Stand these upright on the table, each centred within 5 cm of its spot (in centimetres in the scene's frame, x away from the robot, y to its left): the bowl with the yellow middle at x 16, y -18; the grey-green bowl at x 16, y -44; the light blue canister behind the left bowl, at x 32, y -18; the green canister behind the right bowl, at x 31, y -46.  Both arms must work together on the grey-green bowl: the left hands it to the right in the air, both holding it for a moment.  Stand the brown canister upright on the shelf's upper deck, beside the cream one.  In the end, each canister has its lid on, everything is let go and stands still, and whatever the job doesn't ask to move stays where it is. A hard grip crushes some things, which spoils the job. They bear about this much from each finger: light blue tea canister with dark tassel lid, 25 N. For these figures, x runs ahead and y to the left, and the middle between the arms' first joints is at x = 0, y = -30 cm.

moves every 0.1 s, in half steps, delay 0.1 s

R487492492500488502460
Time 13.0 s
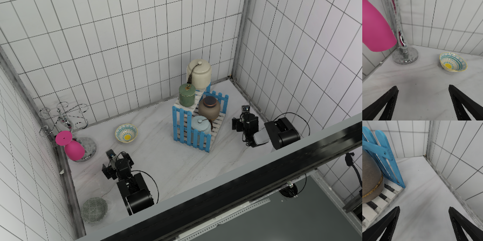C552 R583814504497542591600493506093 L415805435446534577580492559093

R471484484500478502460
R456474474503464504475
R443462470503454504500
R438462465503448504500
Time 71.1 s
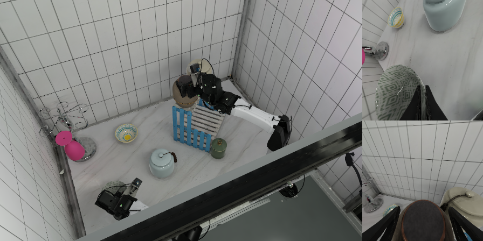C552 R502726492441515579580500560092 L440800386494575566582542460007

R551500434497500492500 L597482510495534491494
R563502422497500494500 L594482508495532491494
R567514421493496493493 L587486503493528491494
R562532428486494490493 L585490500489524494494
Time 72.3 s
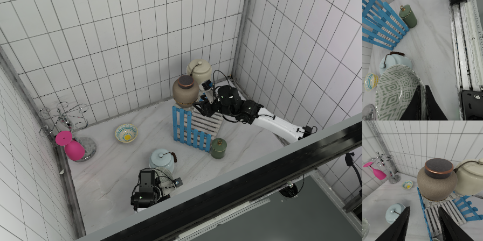C552 R517738465428540557564505577052 L486790390540576552540537416007

R520606432460464474500 L554482553505516505494
R522606430462462473500 L557480558507518505494
R524604428462462473500 L560478564510522502494
R524598428462460473500 L562478566512524502494
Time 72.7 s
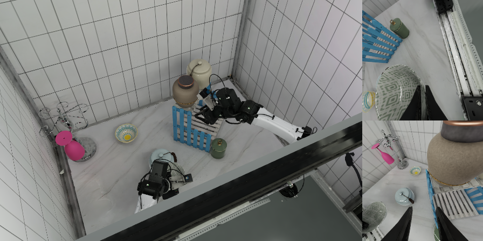C552 R518751458426557537552514584046 L497789395547578542526534409007

R524598428462458473500 L561480568512528502494
R522600430464460473500 L562478566512532500494
R520588442470468476500 L546480550514524500494
R520580446472470478500 L542484540512524498494
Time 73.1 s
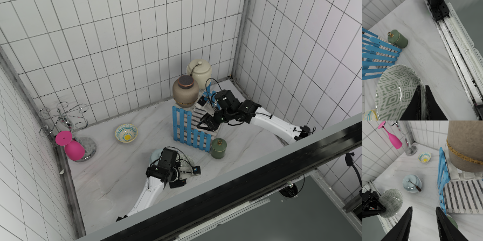C552 R520761450427567515540523589046 L506788405551578535513533407007

R521568452475474481500 L539486531510522501494
R522566454475476483500 L539486533508522501494
R520564457477478483500 L537490529508520501494
R520556461480480485500 L530492522506518501494
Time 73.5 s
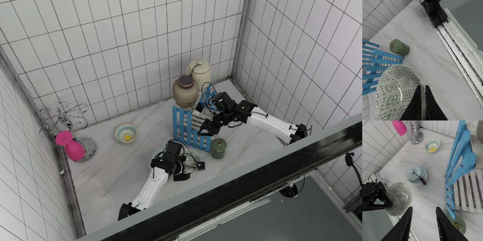C552 R521767446431572501532529590046 L512786410555577531503535406007

R519548465482482487500 L525494519506514501494
R522544468484484486500 L522494515506512499494
R522542468484486486500 L520496511504512499494
R522542468484486486500 L520496513504512501494
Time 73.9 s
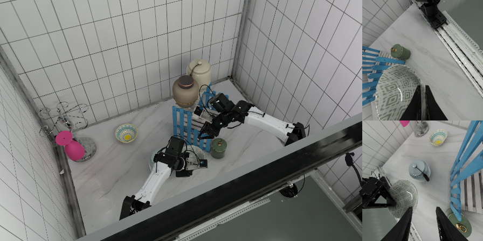C552 R521771443433574493527533590046 L515786413558577528497536407007

R522542468484488486500 L520496513504512501494
R522538472486490488500 L517498508504508501494
R521534475488492490500 L512500500502506502494
R521528477488492490500 L508500499
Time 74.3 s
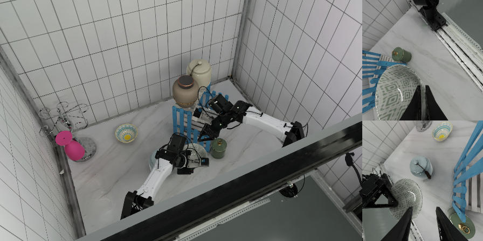C552 R522773442435575489525535590046 L517785415559576526494537407007

R519526479491494491500 L506500501
R519524479491494491500 L506500499
R519524481491494491500 L506502499
R518520483491496493500 L504502499
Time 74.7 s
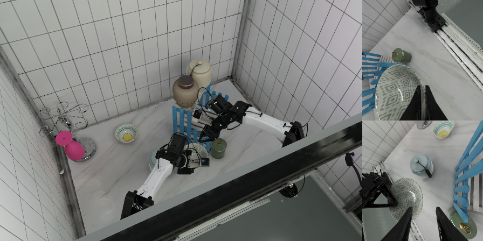C552 R522775441436576487524536590046 L518785415559576526493537407007

R512512488495496495500
R507504493
R502498498
hold
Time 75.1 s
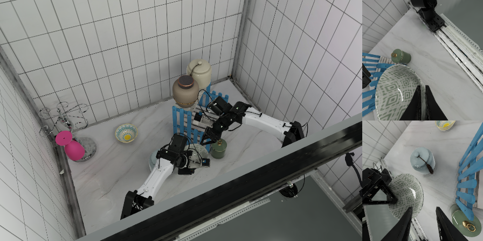C552 R524777439439578483524538589046 L518785414559576525492537407007

R498496500
R498496502
R498496502
R498496502
R498496502
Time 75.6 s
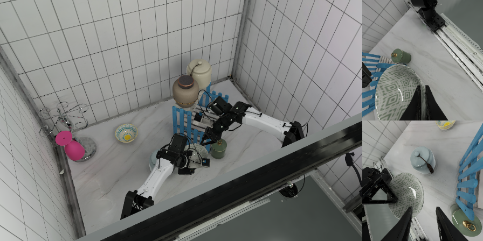C552 R524777439439578483524538589046 L518785414559577526492537408007

R498496502
R498496500
R498496500
R480508499
R464518499
R464520503
R464530501500504500495
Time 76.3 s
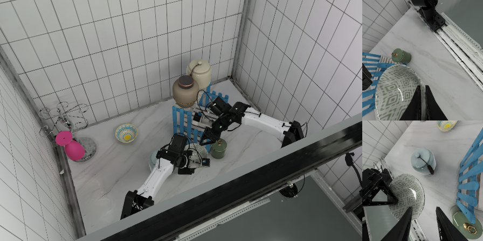C552 R522777439439577483523538590046 L518785415559577526492537408007

R470534502500506500495
R472536500500506498490
R476538502499506496490
R480532503502504498490
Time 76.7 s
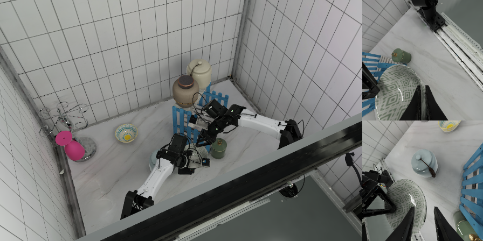C552 R518780438438576482522539589036 L518785415559577526492537408007

R484530502502504498491
R486530502502504498494
R484530502501504496500
R484534502501504496500
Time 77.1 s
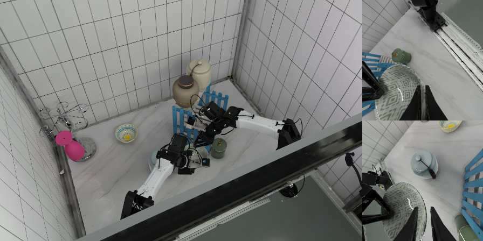C552 R516782438437576482522539590025 L518785415559577526492537408007

R486530502501504496500
R492526501501506496500
R494520503501506496500
R496520503499504496495
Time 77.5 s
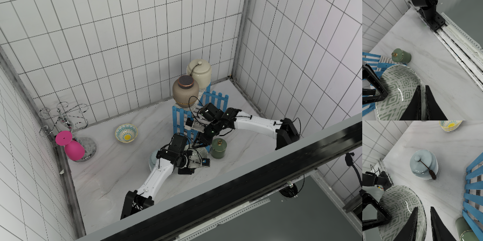C552 R514784438437576483522538590025 L518785415559577526492537408007

R498518502499504496495
R498518502499504496490
R500516502499504496490
R500512502499502496492
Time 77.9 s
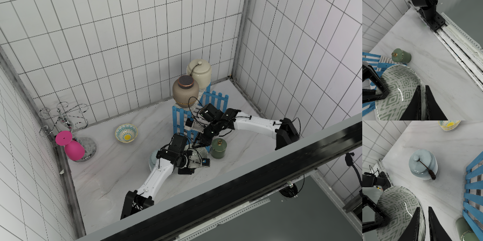C552 R514785438438576483523539589015 L518785415559577526492537408007

R501510504501502496494
R503510506501502496495 L502496500
R503508504501502496495 L502496500
R503508504500502498495 L502496500
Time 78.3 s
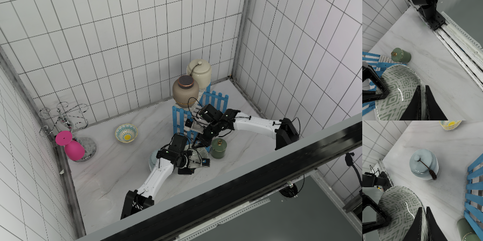C552 R514785437438576483523539589009 L518786415558577526492537407007

R503508504500502498505 L502496500
R503506504 L502496500
R503506504 L502496500
R503506504 L502496500
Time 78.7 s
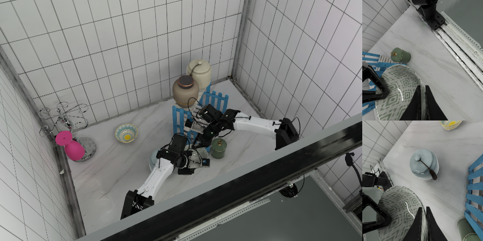C552 R514786437437576482522539589009 L518786415558577526492537407007

R503506504 L502496500
R503504504 L502496502
R502504502 L502496502
R502504502 L502494502
R502504502 L502496502
R503504504 L502496502
R502504502 L502496502
R502504502 L502496502
R502504502 L502496502
R502504502 L502496502
R502504502 L502496502502500498539
R502504502 L502496502502500498539
R498496498 L500500498500500500527
R488462486498492514505 L490522485491498505500
